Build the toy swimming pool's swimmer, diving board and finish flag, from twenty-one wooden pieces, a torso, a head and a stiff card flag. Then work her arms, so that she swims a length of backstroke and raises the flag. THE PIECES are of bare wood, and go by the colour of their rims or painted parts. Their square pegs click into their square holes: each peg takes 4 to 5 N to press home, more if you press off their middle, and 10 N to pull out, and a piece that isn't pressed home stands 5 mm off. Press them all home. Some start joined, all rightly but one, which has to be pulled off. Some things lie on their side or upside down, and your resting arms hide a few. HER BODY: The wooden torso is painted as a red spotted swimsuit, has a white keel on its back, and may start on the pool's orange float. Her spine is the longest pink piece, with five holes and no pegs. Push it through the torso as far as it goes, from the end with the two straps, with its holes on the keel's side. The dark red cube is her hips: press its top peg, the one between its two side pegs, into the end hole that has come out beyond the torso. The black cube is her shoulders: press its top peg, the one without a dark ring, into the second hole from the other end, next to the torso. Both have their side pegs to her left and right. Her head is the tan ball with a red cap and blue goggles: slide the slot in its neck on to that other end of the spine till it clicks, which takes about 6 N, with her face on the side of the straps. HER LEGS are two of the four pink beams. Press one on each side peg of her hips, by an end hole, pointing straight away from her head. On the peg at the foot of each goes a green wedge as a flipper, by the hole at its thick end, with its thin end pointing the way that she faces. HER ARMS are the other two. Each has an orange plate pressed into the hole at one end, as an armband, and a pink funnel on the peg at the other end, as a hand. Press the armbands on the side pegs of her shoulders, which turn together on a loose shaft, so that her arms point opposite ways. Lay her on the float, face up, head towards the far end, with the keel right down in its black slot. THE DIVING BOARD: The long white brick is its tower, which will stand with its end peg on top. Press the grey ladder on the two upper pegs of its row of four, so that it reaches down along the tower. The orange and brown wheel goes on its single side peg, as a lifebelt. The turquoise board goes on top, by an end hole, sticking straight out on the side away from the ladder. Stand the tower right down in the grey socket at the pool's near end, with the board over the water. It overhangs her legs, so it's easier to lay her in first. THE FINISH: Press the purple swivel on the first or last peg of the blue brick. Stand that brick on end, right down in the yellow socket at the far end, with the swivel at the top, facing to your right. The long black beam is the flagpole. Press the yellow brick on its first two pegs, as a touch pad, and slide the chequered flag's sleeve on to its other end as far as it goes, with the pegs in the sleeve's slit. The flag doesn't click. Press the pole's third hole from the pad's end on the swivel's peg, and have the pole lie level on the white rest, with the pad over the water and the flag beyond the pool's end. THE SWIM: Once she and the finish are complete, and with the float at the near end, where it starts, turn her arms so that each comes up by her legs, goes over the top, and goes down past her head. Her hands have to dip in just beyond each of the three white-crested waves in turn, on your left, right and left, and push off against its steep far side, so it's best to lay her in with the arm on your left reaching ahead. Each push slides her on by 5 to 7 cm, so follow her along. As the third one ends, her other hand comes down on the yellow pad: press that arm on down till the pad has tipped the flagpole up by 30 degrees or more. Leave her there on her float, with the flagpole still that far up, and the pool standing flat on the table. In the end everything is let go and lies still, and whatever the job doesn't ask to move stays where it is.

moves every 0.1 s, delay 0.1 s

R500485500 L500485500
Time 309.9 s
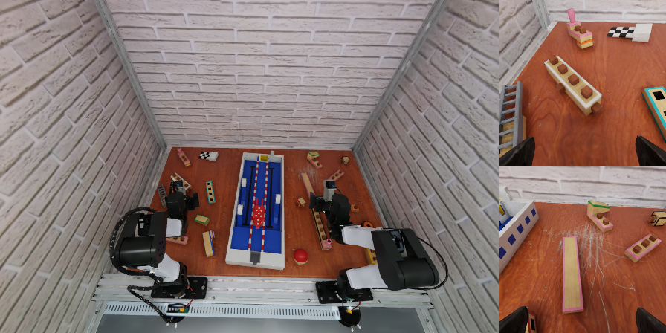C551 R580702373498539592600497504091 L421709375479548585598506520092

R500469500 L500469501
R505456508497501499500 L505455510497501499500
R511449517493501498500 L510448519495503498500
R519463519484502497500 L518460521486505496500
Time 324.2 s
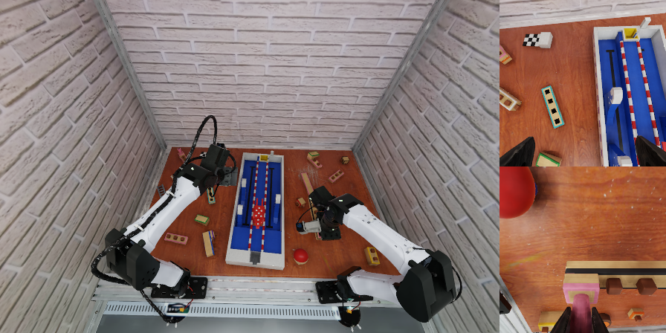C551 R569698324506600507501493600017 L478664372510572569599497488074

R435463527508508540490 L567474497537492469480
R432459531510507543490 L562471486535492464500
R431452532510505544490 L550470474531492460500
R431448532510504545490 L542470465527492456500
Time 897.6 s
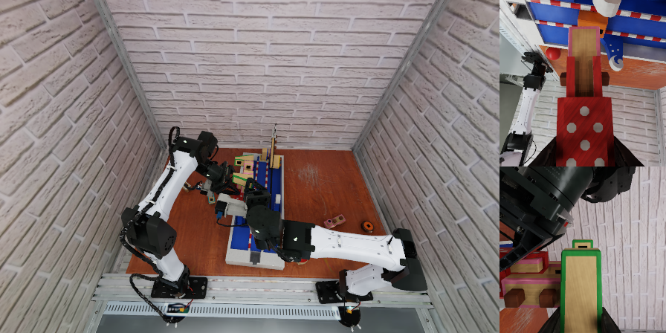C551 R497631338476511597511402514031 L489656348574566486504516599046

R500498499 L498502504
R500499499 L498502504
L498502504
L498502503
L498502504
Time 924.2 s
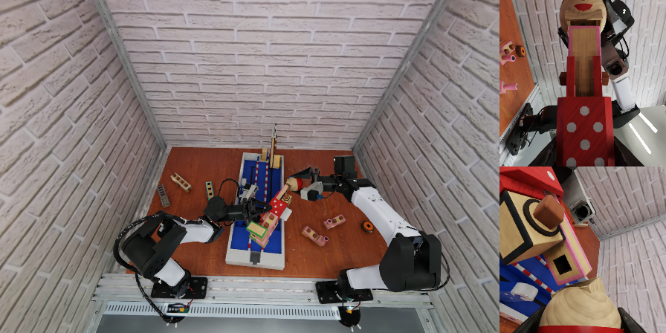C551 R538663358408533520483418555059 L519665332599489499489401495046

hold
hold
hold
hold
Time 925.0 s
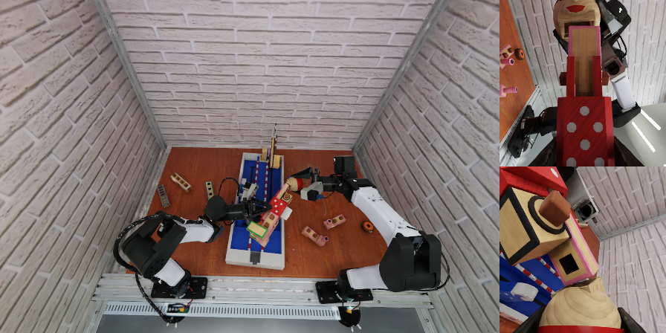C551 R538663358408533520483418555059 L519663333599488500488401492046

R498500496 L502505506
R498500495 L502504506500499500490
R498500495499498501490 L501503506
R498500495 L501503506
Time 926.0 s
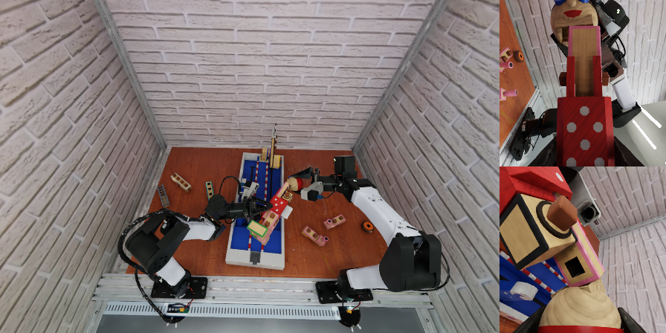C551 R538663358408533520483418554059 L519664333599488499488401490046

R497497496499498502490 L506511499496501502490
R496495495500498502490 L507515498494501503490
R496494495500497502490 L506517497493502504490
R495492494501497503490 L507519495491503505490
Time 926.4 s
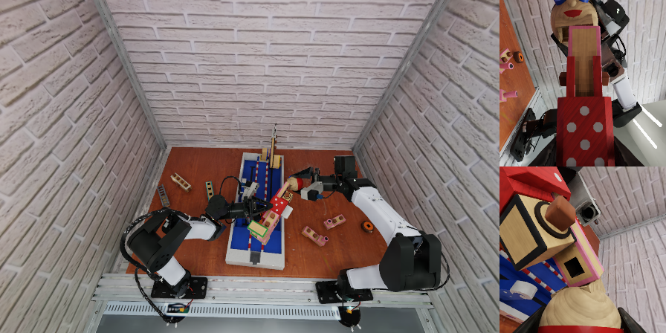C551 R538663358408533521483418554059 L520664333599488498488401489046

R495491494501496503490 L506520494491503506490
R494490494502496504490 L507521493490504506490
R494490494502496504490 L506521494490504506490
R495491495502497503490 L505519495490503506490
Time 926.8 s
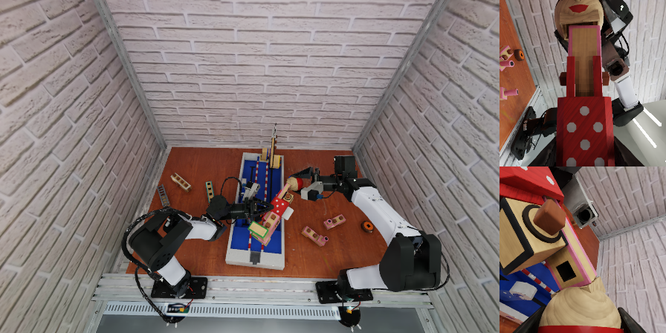C551 R538663358408532520483418554059 L520665333599489497488401490046

R495492495501497503490 L502516497490504506490
R496493496501498503490 L500513499490506507490
R497493496501498502490 L498510502489508507490
R497494496 L497507502489510508490
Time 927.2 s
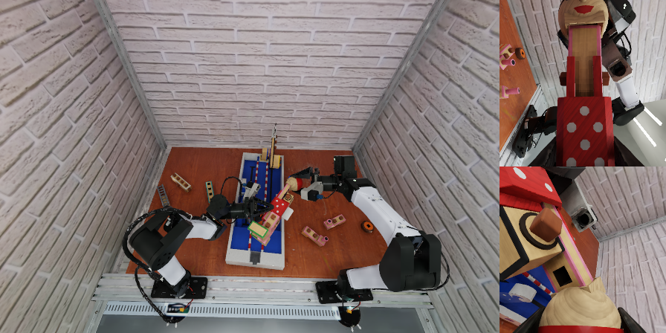C551 R538662358407532520483417553059 L520665334599490495489401491046

R497496495 L497506502489510507490
R497496495 L497505502490509507490
R500497498499500501490 L496507499491507506490
R500499498 L497506499492504505490
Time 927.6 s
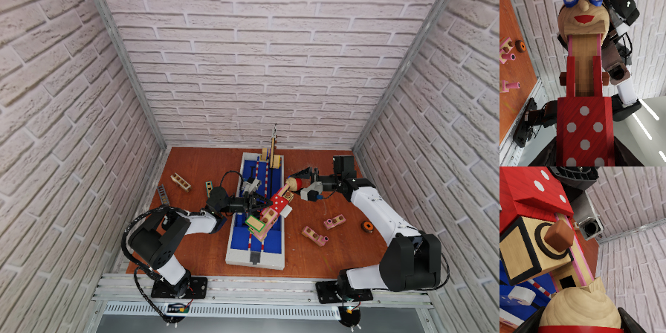C551 R537662357407532518482417553059 L519664336599493488492401494046

R501500498 L498504500494502503490
R501500498 L498504500494500503490
R501502498498501500490 L498501502496499502490
R502504498 L498499503497498501490
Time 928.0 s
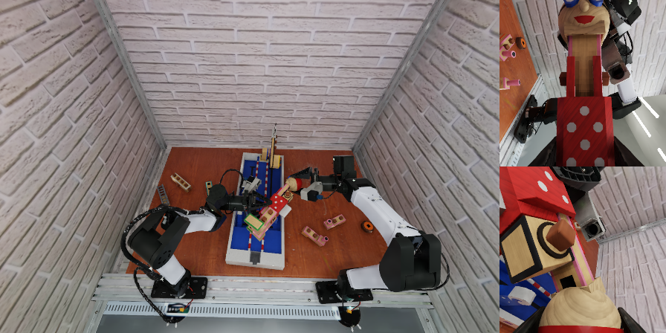C551 R537662357407532518482417553059 L519664336599493487492400494046

R502504498 L498499503497498501490
R502503498 L498499503497498501490
R502503498 L498499503497498501490
R502504498 L498499503497498501490
R502504498 L498499502497498501490
R502504498 L499499502497498501490
R502503498 L499499502497498501490
R502503498 L499499502497498500490
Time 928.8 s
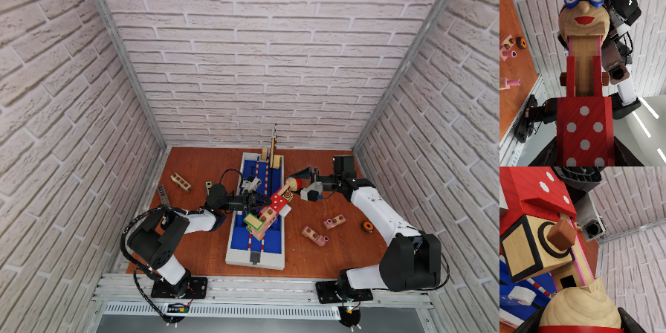C551 R537662357407532518482417553059 L519663336599493487493400495046

R502503498 L499500502497498500490
R502503498 L499500502497498500490
R502504498 L499500502497498500490
R502503498 L499500502498498500490
R501502498 L499500502
R501501499 L499499503
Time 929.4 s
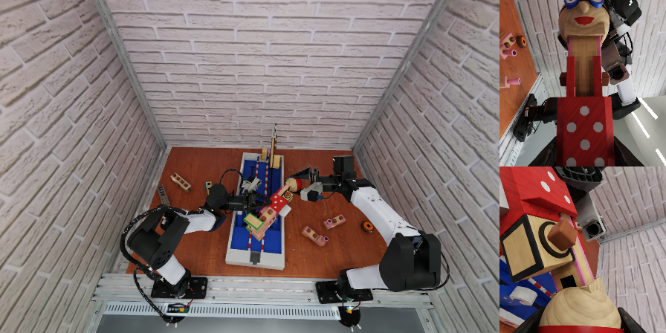C551 R537663357407532518483418554059 L519664336599494487493400496046

R501501499 L499499502
R501501499 L499499502
R501501499 L499499502
R501501499 L499499503
R501501499 L499499503
L499499502
L499499502
L499499503
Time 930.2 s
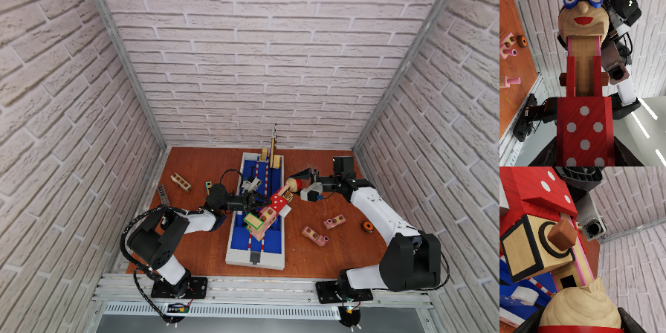C551 R537663357407532518483418555059 L519664336599494487493400496046

L499499502
L499498502
L499498503
R500498500501501499490 L500499499498498501490
R500496501503501498490 L501499495497499502490
R498496498502500499490 L501498499497497502490
R496497495500498500490 L500499504498495501490
R495498495 L500501507498494501490
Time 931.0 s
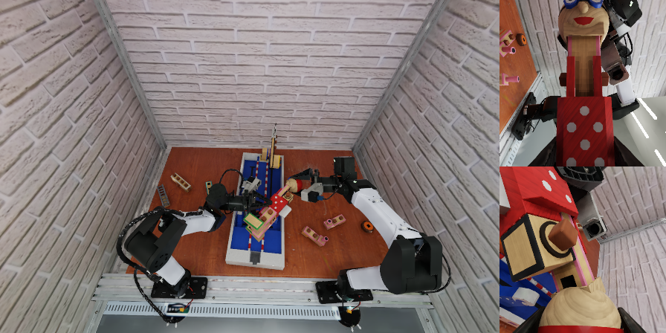C551 R537662356407532518483418555059 L519663335599495486494400497046

R494499494499497501490 L500501509498493501490
R493499494499497501490 L501501509498493501490
R493499493499497501490 L502501510498494500490
R493499493500497501490 L503501511498494500490
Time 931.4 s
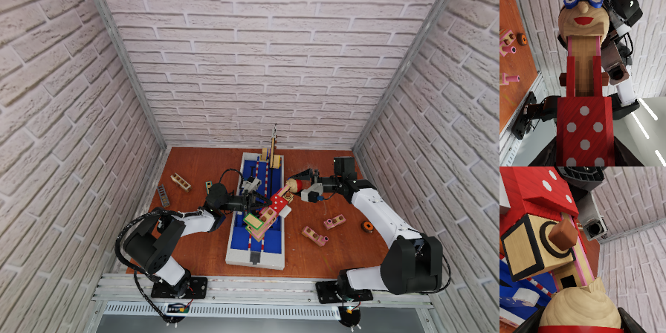C551 R537662356407532518483418555059 L519663335599495486495400497046

R492499492500497501490 L503500512498493500490
R491499492499497501490 L504500513498493500490
R491499491499497500490 L504500514498493500490
R491499493 L505500512498494500490
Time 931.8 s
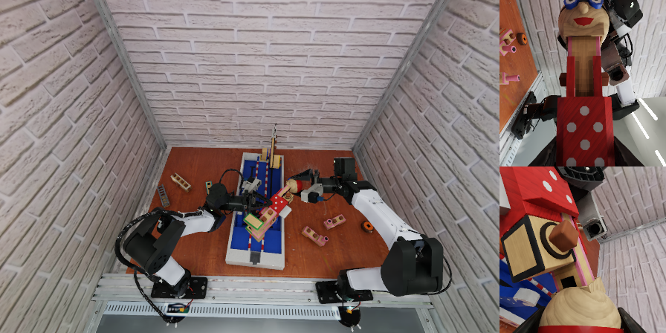C551 R537662355407532518483418555059 L519663335599495486495400497046

R494499497501499499490 L505501510498496500490
R493500494499498500490 L504502513498494500490
R491500490498496501490 L504502517498492500490
R490500488498495502490 L504501519498491500490
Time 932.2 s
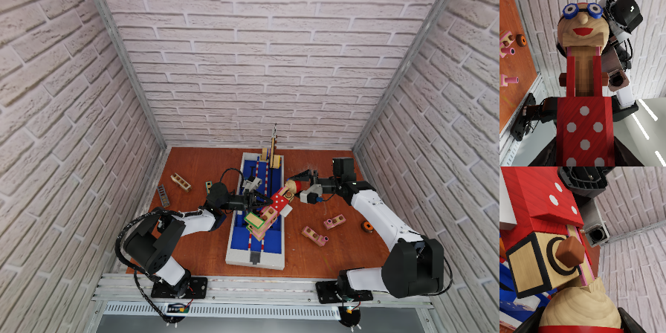C551 R535662354407531517482418555059 L519662336599495487494400497046

R491500487497495502490 L504501521498490500490
R491500487497495502490 L504501521499490500490
R489499485496493503490 L503500523499489499490
R488499482496492504490 L503500525499488499490
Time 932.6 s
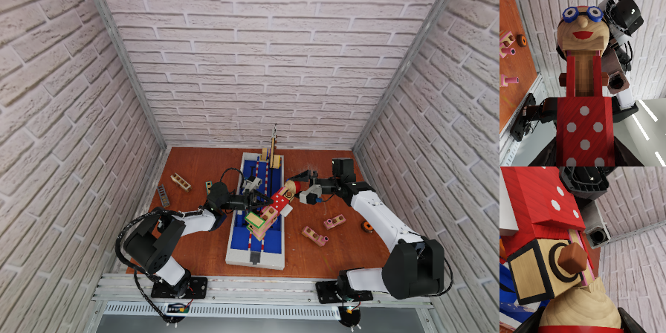C551 R535662354407532518483418555059 L520662336599495487495400497046

R487499479495490504490 L503499528499486499490
R486498478494490504490 L503499529499486499490
R486497479495490504490 L503498528499486499490
R486497479495490504490 L503498528499486499490
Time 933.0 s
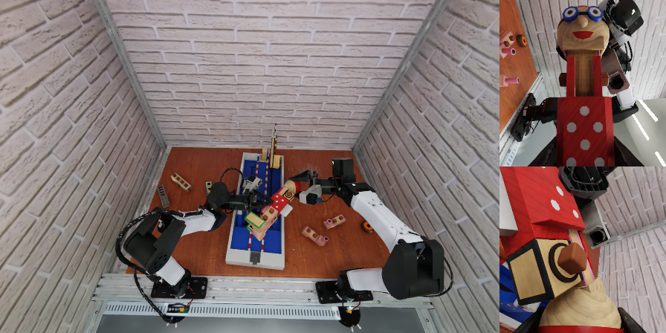C551 R535662354407531518483418555059 L520662336599495487495400497046

R486497479495490504490 L503498528499486499490
R486497479495490504490 L503498528499486499490
R486497479495490504490 L503498528499486499490
R486497479495490504490 L503498528499486499490
R486497479495490504490 L503498528499486499490
R486497479495490504490 L503498528499486499490
R486497479495490504490 L503498528499486499490
R486497479495490504490 L503498528499486499490
R489498483496493503490 L502498520499489499490
R493498488497496502490 L502498511500492500490
R492498488497496502490 L502498511500492500490
R495499493499498501490 L502499506500495500490
R498500498499500500490 L501500503500497500490
R499501502500502499490 L501500500500498500490
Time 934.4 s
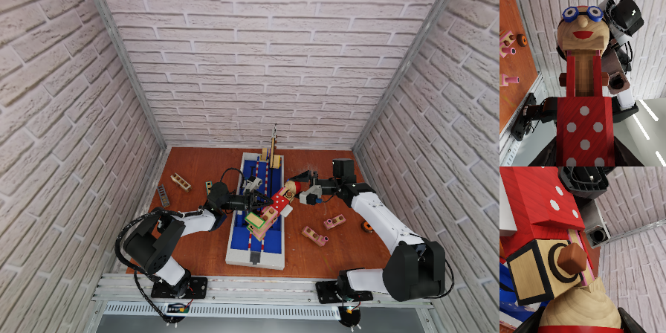C551 R536662354407532519483418555059 L520662335599495487495400497046

R500501505501502498490 L501501498500499501490
R502501507502503498490 L501501496500501501490
R503501510503504497490 L501501494
R505501512503505497490 L501501491500503501490
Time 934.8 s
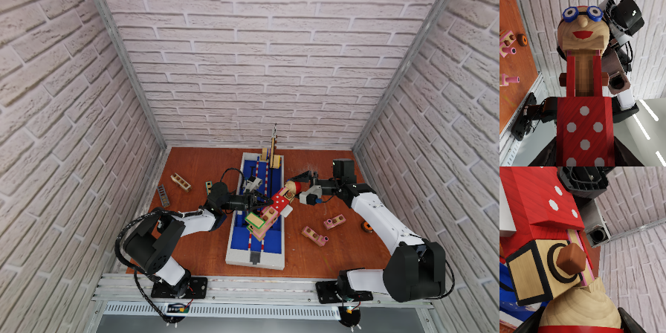C551 R536663354407532519483418555059 L520662335599496487495400497046

R504501512503505497490 L500501491499503501490
R504501512503505497490 L500501492
R503501511503505497490 L500501492
R502500509503504497490 L500501494500502500490
R501500507502503498490 L500500496500501500490
R502500508502503498490 L500500496
R502500508502503498490 L501500495
R502500508502503498490 L501500495
R502500508502503498490 L501500495
R502500508502503498490 L500500496
R502500508502503498490 L501500495
R502500508502503498490 L500500496
R501500507502503498490 L500500496
R501500507502503498490 L500500496
R501499506502502498490 L500500496
R501499506502502499490 L500500496
R501500506502502499490 L500500496
R501500506502502498490 L500500496
R501500506502502498490 L500500496
R501500506502502498490 L500500496
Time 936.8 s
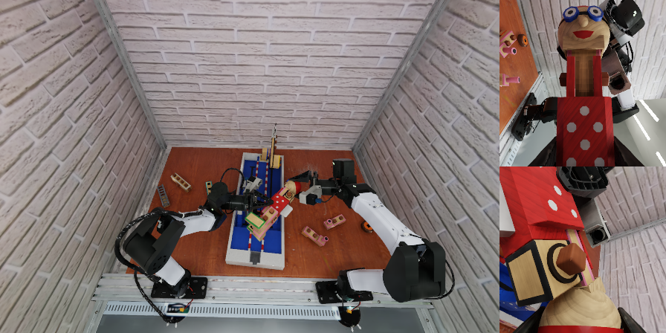C551 R536663354407532520484418555059 L520662335599496487495400497046

R501500506502502499490 L500500496
R501500506502502499490 L500500496
R501500506502502499490 L500500497
R501500506502502499490 L500500497
R501500506502502499490 L499500497
R501500505 L499500496
R501500505 L499500496
R501500505 L500501496
R501500504 L499500496
R501500504 L499500496
R499499501501500500490 L500500498500500500490
R498498497500498501490 L500500500
R498498498
R499498498
R499499499500499501517
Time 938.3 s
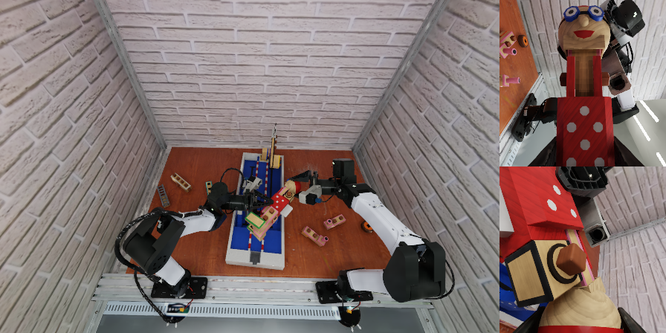C551 R536662354407532520484418555059 L520662336599496487495400497046

R499499499500499501517
R499499499500499501516
R498498497
R498497496500497502500
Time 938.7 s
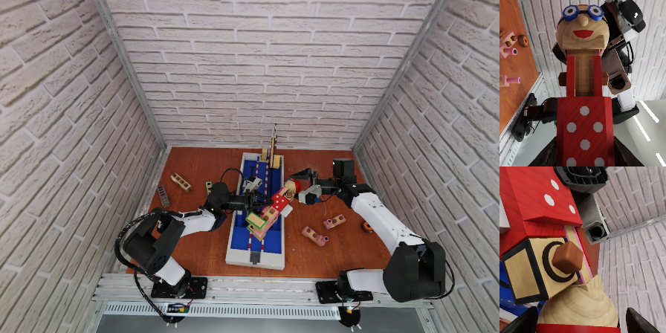C551 R536663355408533521484418555075 L520663336599496487496400498046

R498498496500497502500
R498498496500497502500
R513493493
R528488490
R531485488497498501500
R524484485494497502500
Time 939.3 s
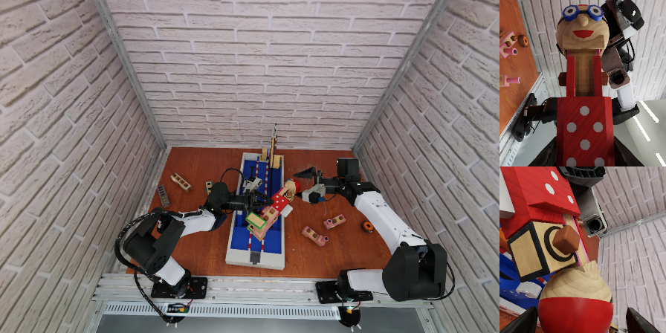C551 R544660357410534526485418555075 L520663336599496487496400498046

R512485484482501501500
R508484488472507501500
R508488493463514500500
R512497498456520499500
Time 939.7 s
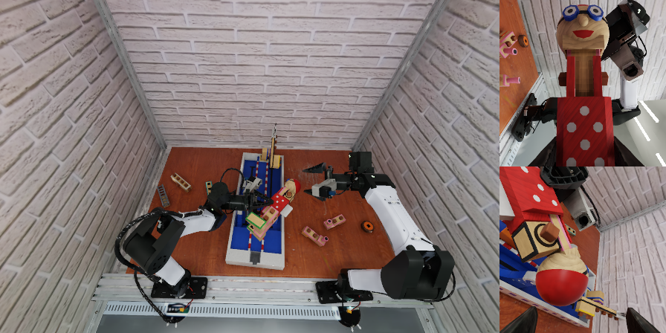C551 R547652355412539526487426566075 L520663336599496487496400498046

R514507500452525499500
R516512500450527498500
R517515500451530499500
R519516499453531499500
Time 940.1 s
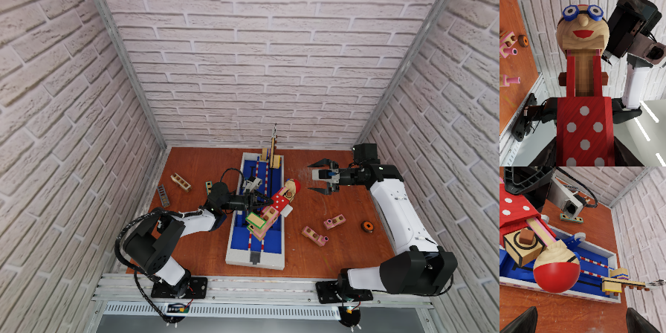C551 R552651357420552530506457590075 L520663336599496487496400498046

R520519498454533499480
R521519498456534499480
R521521497458536499489
R522522496460537499500
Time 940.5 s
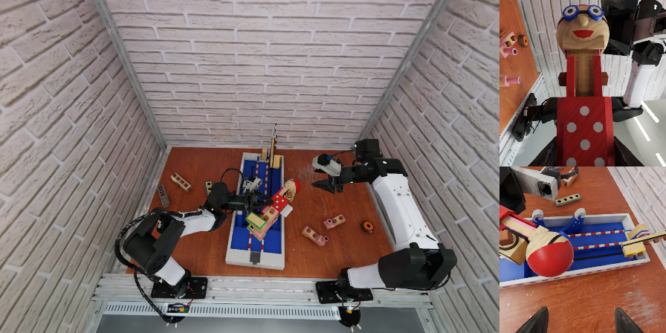C551 R558654358432566533537492593056 L520663336599496487496400498046

R523524495462538499500
R524524495463539499500
R525526495465541499500
R526526494467542498500
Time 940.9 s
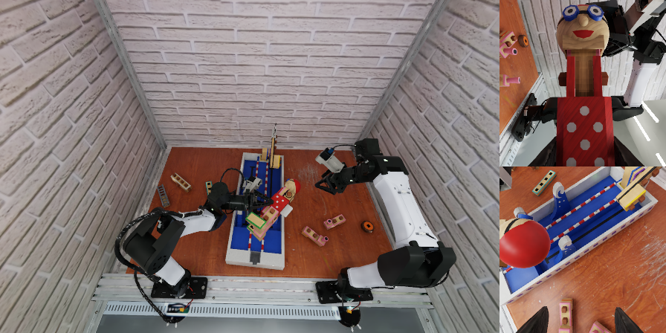C551 R564660357446578533569518570056 L520663336599496487496400498046

R527528493470543498500
R528529492472543497500
R528533491473545497500
R528537489474545497500
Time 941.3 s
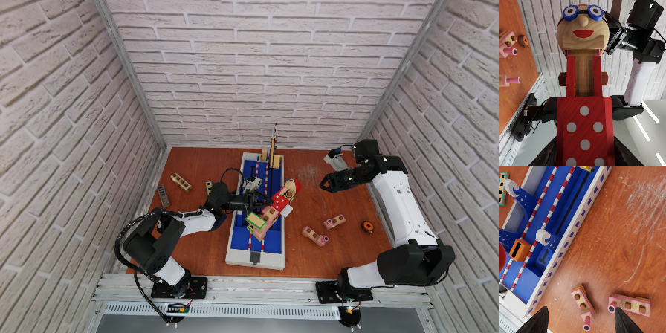C551 R572665357463587533591528530056 L520663336599496487496400498046

R529539487476546496500
R530539487478547495500
R531539488481548494500
R532539489484548493500
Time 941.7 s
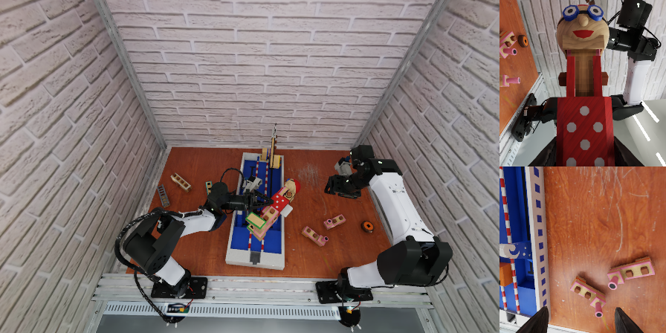C551 R580676353481595526595524480056 L520662336599496487496400497046

R532541490488548492500
R533542490490548491500
R532544490493548490500
R533545491495548489500
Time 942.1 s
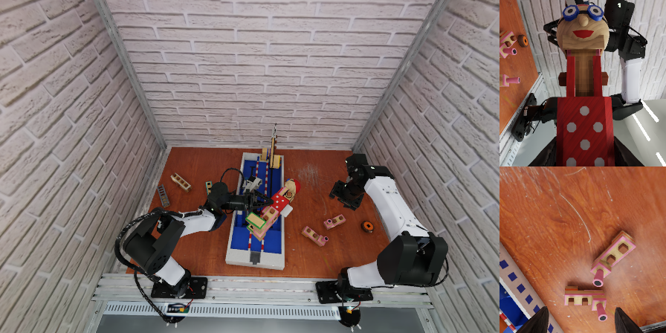C551 R589687350500598519577512437056 L520662336599496487495400497046

R529544493497542489500
R526542494499537490500
R521537496500528492500
R517533496500521493500
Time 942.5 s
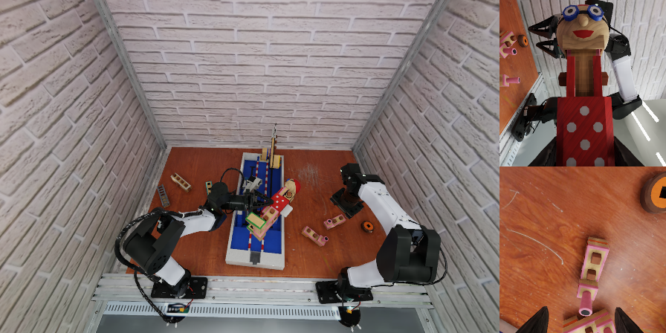C551 R596700348515598513549504413056 L520662336599496487495400497046

R513528498500514495500
R510525497499509496500
R508521497498505497500
R506518496497502498500
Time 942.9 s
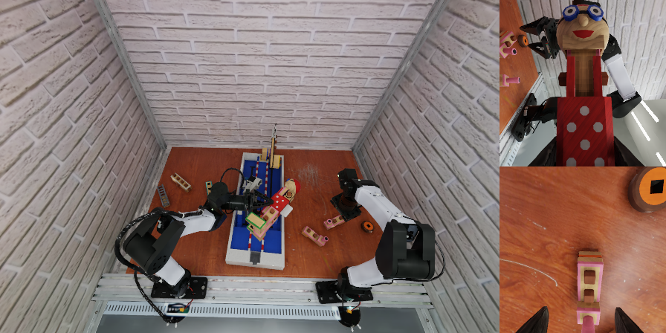C551 R599706348521597514538505408056 L520662336599496487495400497046

R505517495497501499500
R505516493496500499500
R504514492495500499500
R503512492495499499500
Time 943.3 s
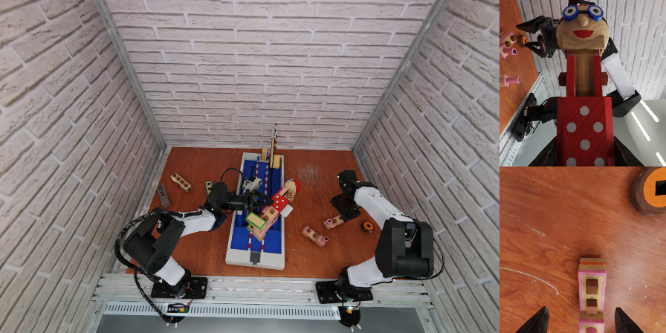C551 R600708349521597515536507407056 L520662336599496487495400497046

R502511491495499499500
R502510490495499499500
R502510490494499499500
R502510490494499499500
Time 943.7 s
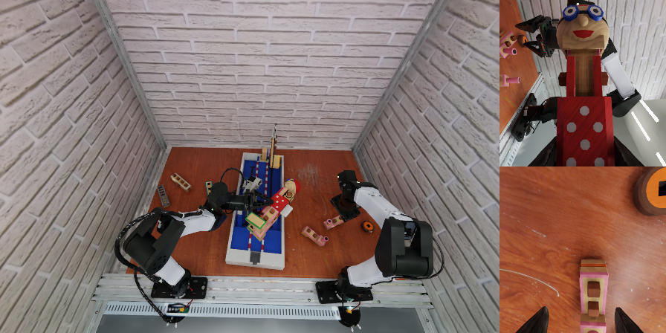C551 R600708350521596515536507407056 L520662336599496487495400497046

R502509490494499499500
R502509490494499499500
R502509490494499499500
R502509490494499499500
R502509490494499499500
R502508490495499499500
R501506491496499500500
R501503494
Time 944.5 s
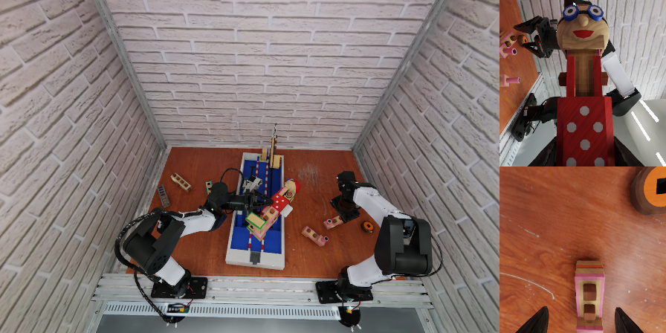C551 R600710348522597512536504407056 L520662336599496487495400497046

R501501496
R500501496
R500501496
R500501496
R500501496
R500501496
R499501496
R499501497
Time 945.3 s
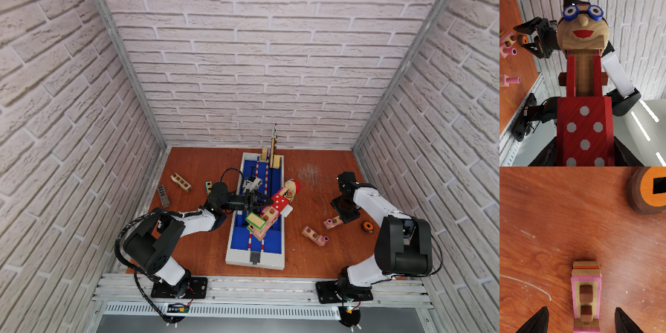C551 R600710348522597512536503407056 L520662336599496487495400497046

R499501497
R499501498
R499501498
R501509499
R503516499
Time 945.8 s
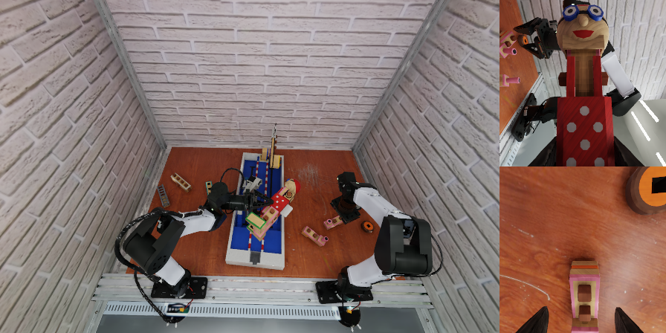C551 R600710347522597511536503407056 L520662336599496487495400497046

R504520500
R503515504
R501511507
R501509509503499500500
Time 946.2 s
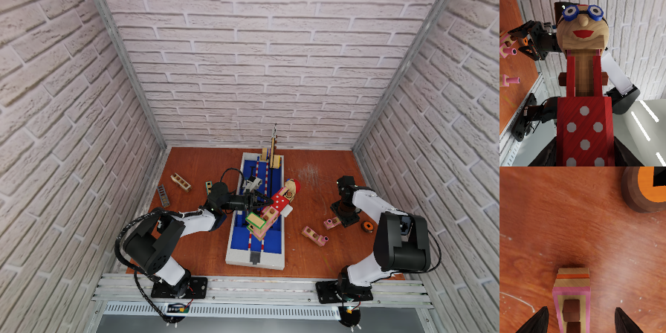C551 R602716346522597509536500407056 L520662336599496487495400497046

R501510507
R501510506
R501510505
R501509505
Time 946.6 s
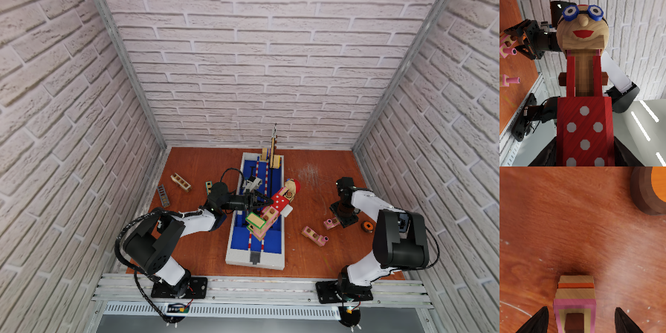C551 R602719346522597509536500407056 L520662336599496487495400497046

R501509505
R501506505
R500503505
R500501505
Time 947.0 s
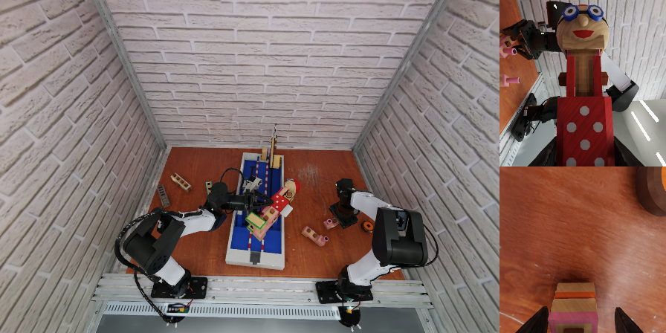C551 R602721347522597509536501407056 L520662336599496487495400497046

R500501504
R500501503
R499501503
R499501503
R499501503
R499501503
R499501503
R499501502
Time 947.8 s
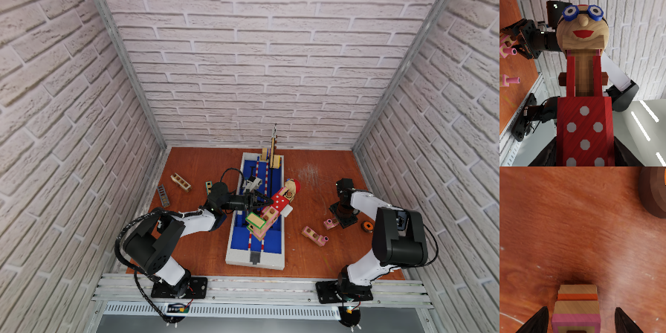C551 R602721347522597510536501407056 L520662336599496487495400497046

hold
hold
hold
hold
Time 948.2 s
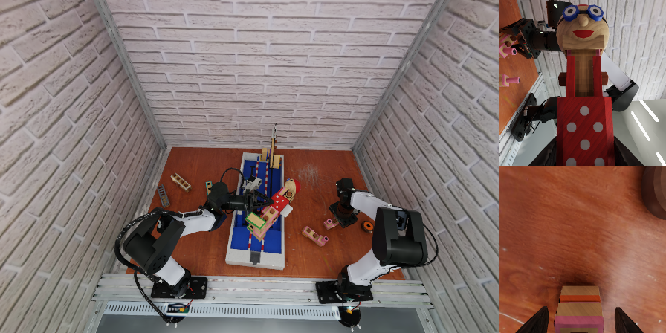C551 R602721348522597511536502407056 L520662336599496487495400497046

R499500500500500500460
R499500500500500500460
R499500501500500500463
R500500500500500500470
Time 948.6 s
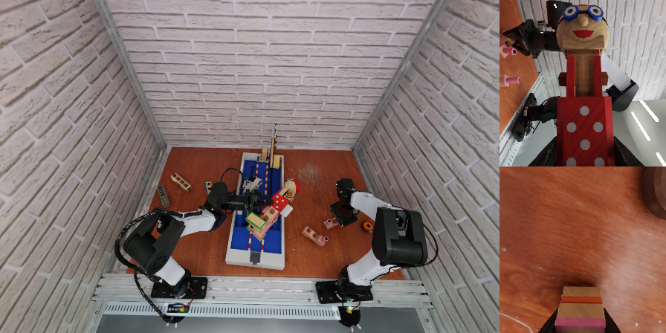C551 R602721348522597511537502407031 L520662336599496487495400497046

R500500500500500500470
R500500500500500500470
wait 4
L499500502509499499490
L498501505518498498490
L498501507529497497490
